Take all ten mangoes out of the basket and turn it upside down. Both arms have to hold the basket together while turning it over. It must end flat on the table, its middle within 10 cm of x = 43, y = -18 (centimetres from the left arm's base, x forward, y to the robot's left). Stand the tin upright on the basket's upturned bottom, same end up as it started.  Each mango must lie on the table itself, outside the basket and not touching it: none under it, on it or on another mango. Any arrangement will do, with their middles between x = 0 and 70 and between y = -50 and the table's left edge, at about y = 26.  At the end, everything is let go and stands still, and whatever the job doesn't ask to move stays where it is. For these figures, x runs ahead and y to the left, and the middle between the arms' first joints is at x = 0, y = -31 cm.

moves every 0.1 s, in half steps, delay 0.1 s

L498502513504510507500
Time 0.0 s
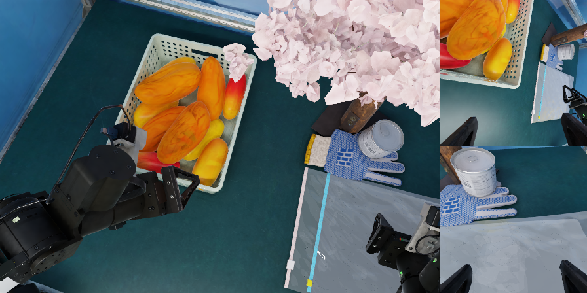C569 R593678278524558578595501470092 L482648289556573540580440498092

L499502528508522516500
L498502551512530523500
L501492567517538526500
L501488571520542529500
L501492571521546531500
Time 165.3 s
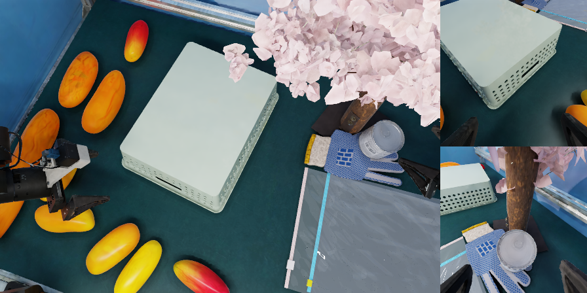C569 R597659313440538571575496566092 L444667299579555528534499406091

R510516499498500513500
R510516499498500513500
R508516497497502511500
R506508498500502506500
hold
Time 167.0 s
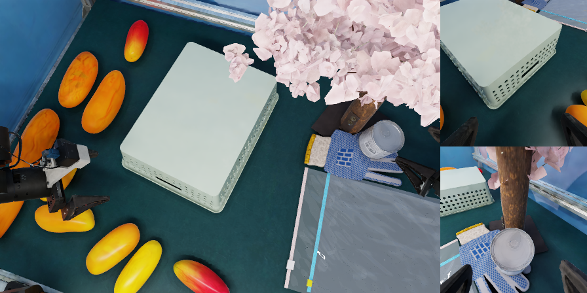C569 R597665316440533573577499564092 L444667299579555528534499406091

R478558535497504499500
R474540542497506499500
R466532549
R458534552497502497500
R472526537
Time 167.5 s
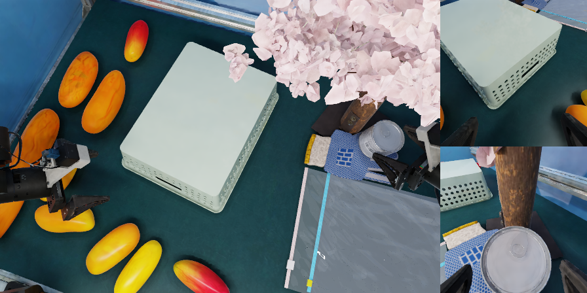C569 R591675321439534572577501564092 L444667299579555528534499406091

R489516525499502496500
R503504516501502496460
R502502512499502498460
R503482503497502499460
R506460498497500499460
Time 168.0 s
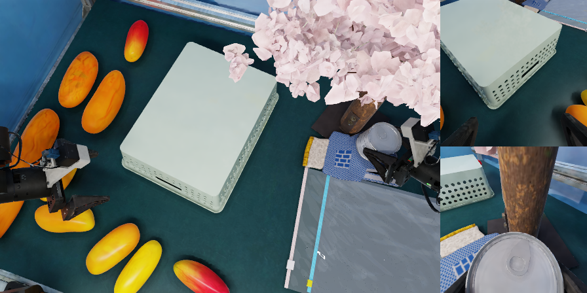C569 R587678323438535571576502565074 L444667299579555528534499406091

R502426474499502498460
R498394450503502497490
R480382441508504493490
R466378448516504490490
R454394456518504490490
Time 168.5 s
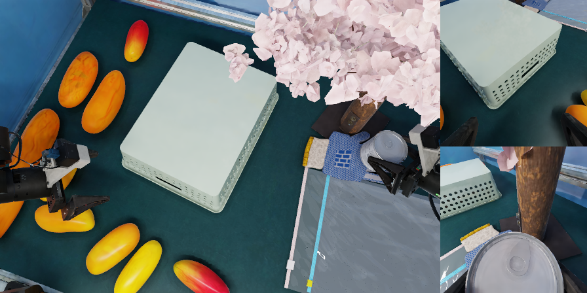C569 R585670315439537570577508563074 L444667299579555528534499406091

R442416467514504491490
R429428477512504492490
R423428486514506491490
R421428497516506492490
R424430506518508492490
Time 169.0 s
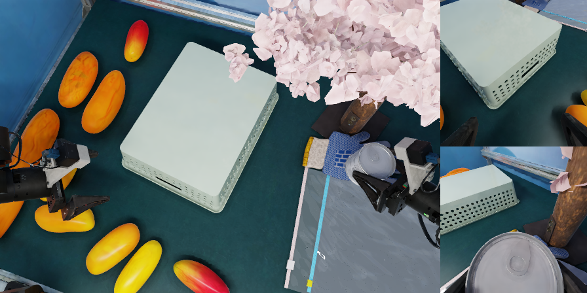C569 R572662304440538570578508562074 L444667299579555528534499406091

R423432515518510492490
R449440519518510492490
R449442524519510494490
R444442529519510494490
R430444530519508494490
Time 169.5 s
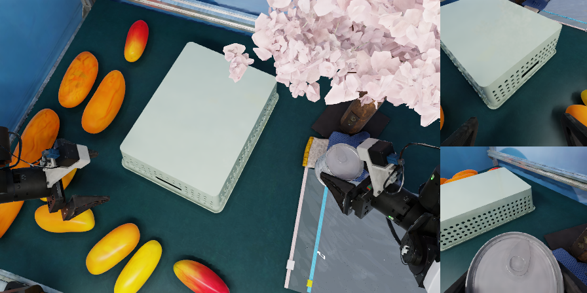C569 R556660304441540571579507561074 L444667299579555528534499406091

R441440526520506496490
R442438528521506495490
R440440529521510495490
R429438532521510495490
R440438529522508497490
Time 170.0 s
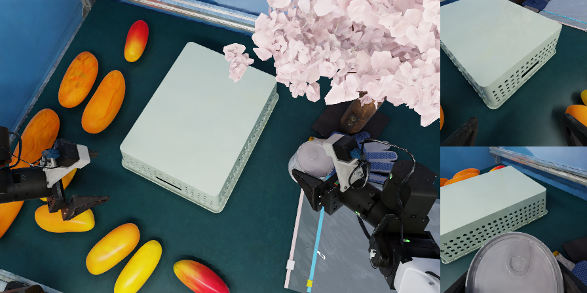C569 R542660305442542570579507561074 L444667299579555528534499406091

R440436529523506499490
R440436535525508498490
R429436539525508498490
R437434538525508500490
R434436543523506501490
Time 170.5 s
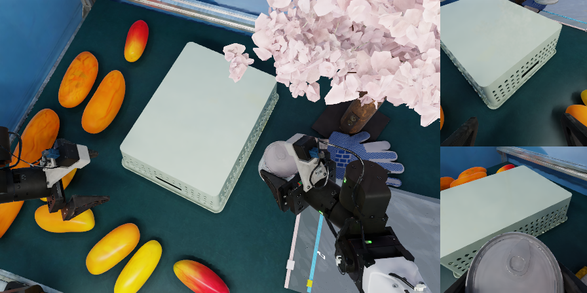C569 R527660305442544569578506562074 L444667299579555528534499406091

R435438551523508501490
R424440555522508501490
R436440547522506501490
R433442552520506502490
R436444561518506502490
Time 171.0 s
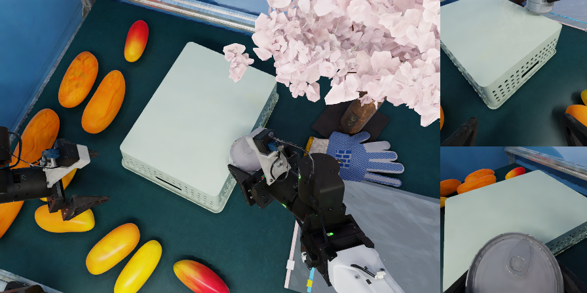C569 R512660308441544568577505563074 L444667299579555528534499406091

R427448573518504502490
R441450558516504503490
R447452562516504503490
R455452572513504502490
R455448585516504503490
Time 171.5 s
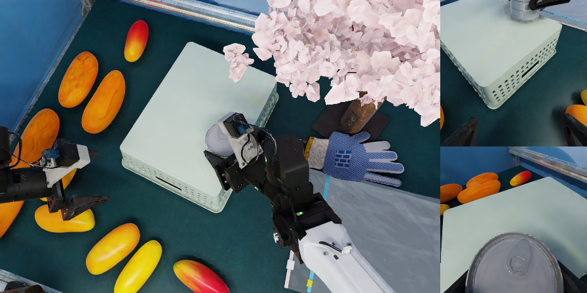C569 R501660316441544567576504564074 L444667299579555528534499406091

R458448575516504503490
R468448561516502503490
R475448553516502505490
R480444549518504504490
R483442544518504504490
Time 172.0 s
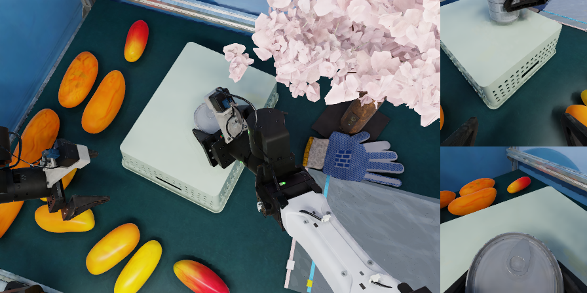C569 R496660327441544567576504564074 L444667299579555528534499406091

R484442541521504506490
R486440541521504506490
R486440541521504506490
R487438542521504506490
R487438538521502506490
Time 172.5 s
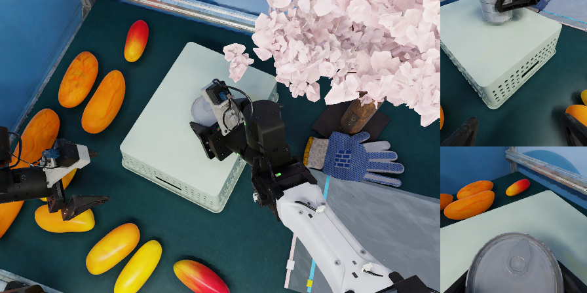C569 R494660330441543568576504564074 L444667299579555528534499406091

R490438533519502506490
R492442526518502504490
R491444522518502504490
R490444520518502504490
R491442522518502504490
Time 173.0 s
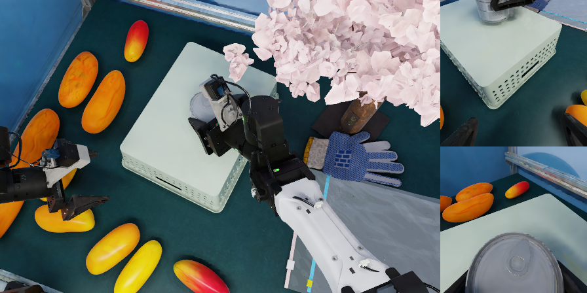C569 R493659332441543568576503564074 L444667299579555528534499406091

R494446521518502504490
R497460516514504504490
R499476509509502503490
R499488504506502500490
R498492501
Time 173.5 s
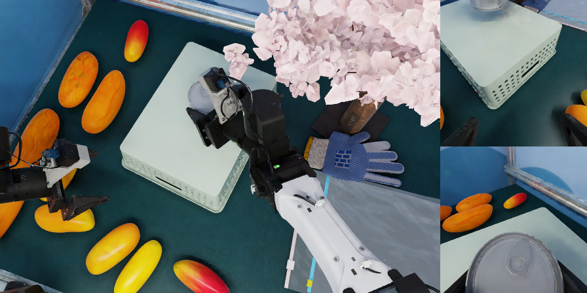C569 R493653335440537571577501564074 L444667299579555528534499406091

R498494501
R497496499
R497498497
R497498497
hold
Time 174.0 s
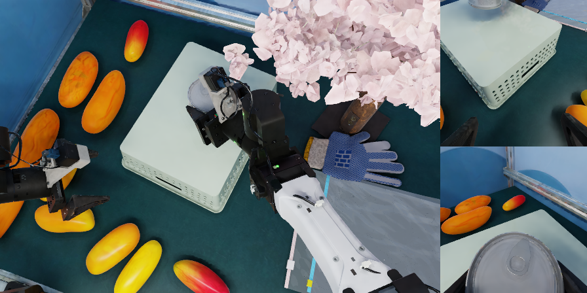C569 R493652335441536572577500563074 L444667299579555528534499406091

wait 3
R503520495489500493490
R506540492481500487490
R504542494478500486490
R501540497480500485490
R500542500486500490490
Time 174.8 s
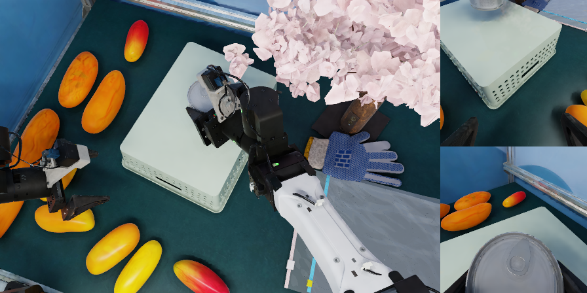C569 R493653335442540571577499564074 L444667299579555528534499406091

R498548501489500493490
R499558496490500495490
R501560496490500495490
R503552495491500497490
R503546495491500497490
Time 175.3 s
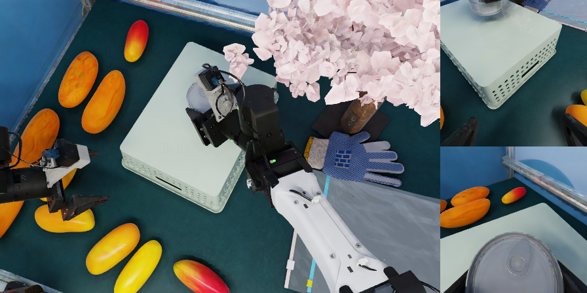C569 R493655335443543570577498564074 L444667299579555528534499406091

R503542495491500497519
R500540494493500498519
R512532479491500497517
R525532462488498496500
R541522440481498494500
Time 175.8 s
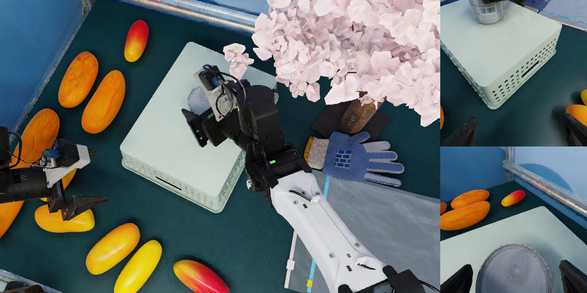C569 R493656335443542571577498564091 L444667299579555528534499406091

R552484428484498495500
R554428427489498497500
R560402427489500497500
R550402443491500499500
R538420456491500499500
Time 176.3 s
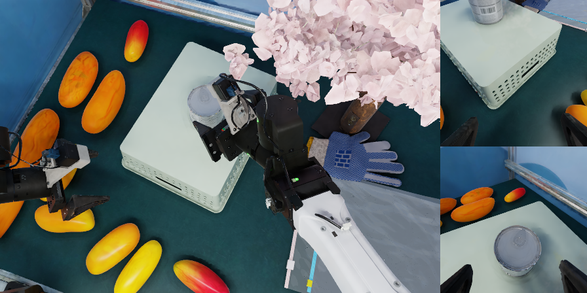C569 R500644325443542570577498564091 L444667299579555528534499406091

R525476466486498496500
R516514478482498496500
R513530481482500496500
R513528483484500495500
R512524485484500497500
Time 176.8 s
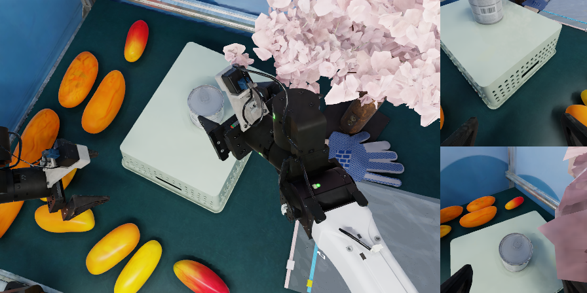C569 R502634322443541571577497564091 L444667299579555528534499406091

R512524485486500496500
R511518488489500497500
R508512491491500499500
R504506492
R502500493
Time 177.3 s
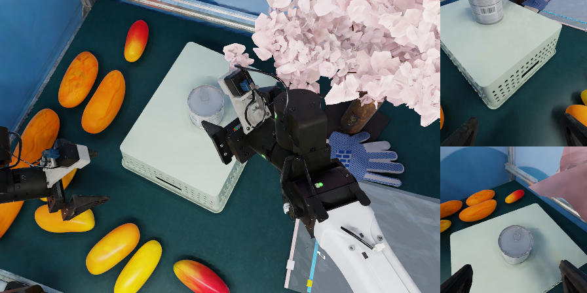C569 R503637321443546569577499564091 L444667299579555528534499406091

R499496496
R499494498
hold
hold
hold
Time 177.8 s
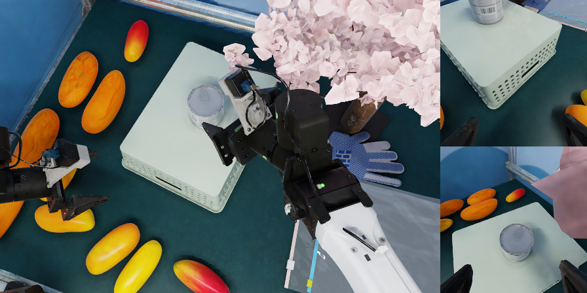C569 R504637320443546568577500564091 L444667299579555528534499406091

hold
R499500485
R498496469503502501500
R495496449
R495492447504504501500
R489490453504504501500
R488494464504504501500
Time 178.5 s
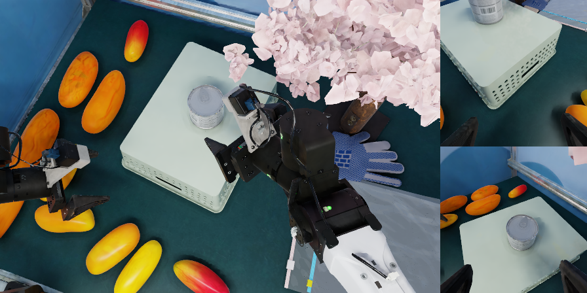C569 R504637312443547568577500564091 L444667299579555528534499406091

R493500479
R497506484
R496506487
R495506485502502499500
R493502485
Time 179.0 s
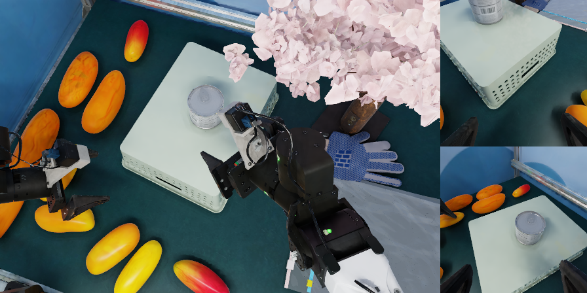C569 R503636306443546568577500564091 L444667299579555528534499406091

R493502485
R493504485502500499500
R494504487
R496504493
R497504497
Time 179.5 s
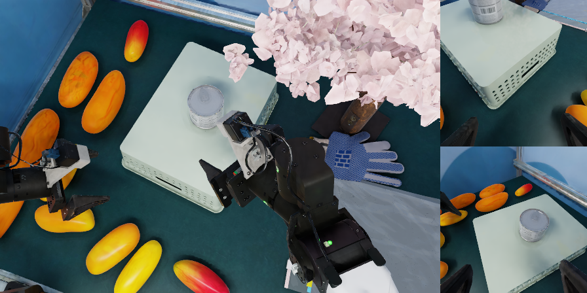C569 R503636303443546568576500565091 L444667299579555528534499406091

R496504499
R496504501
R494504502
R496504501
R499504503
R501504502
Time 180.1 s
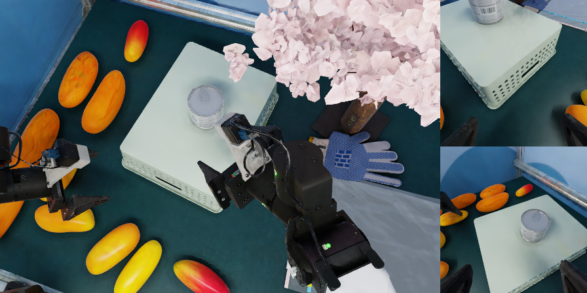C569 R502636303443546568576500565091 L444667299579555528534499406091

R501504502
R501504502
hold
hold
hold
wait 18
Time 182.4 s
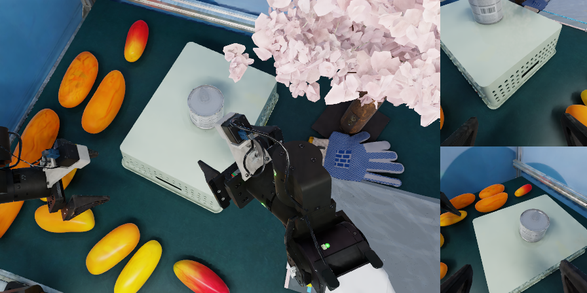C569 R502637303443546568577499564091 L444667299579555528534499406091

hold
hold
hold
hold
hold
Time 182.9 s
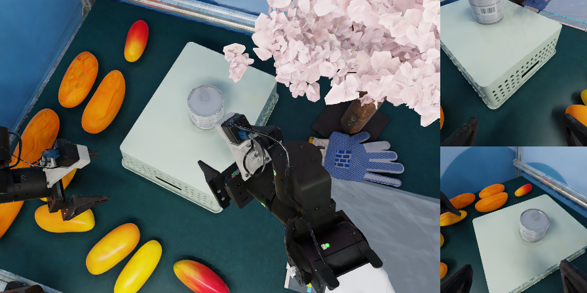C569 R502637303443546568577499564091 L444667299579555528534499406091

done
